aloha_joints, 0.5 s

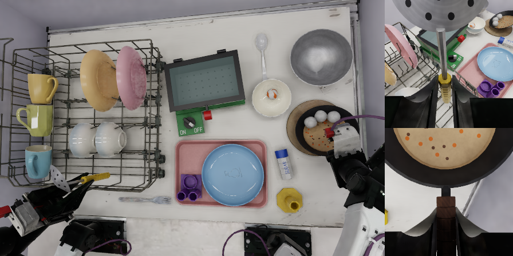R joints -37 85 56 -45 -9 -54, 232 -479 93, 32 -4 -95, 30 -95 14, 19. L joints -18 34 47 -21 27 4, 215 157 331, 70 -70 -13, -71 -71 -1, 16. Camera 288 -206 876, 8 19 -98, 0 -98 -19
[-0.311, 0.600, 0.824, -0.363, 0.471, 0.073, 0.18, -0.640, 1.478, 0.982, -0.783, -0.164, -0.943, 0.21]

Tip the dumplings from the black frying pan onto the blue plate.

[-0.311, 0.600, 0.824, -0.363, 0.471, 0.073, 0.00, -0.713, 1.568, 1.079, -0.916, -0.328, -1.036, 0.00]
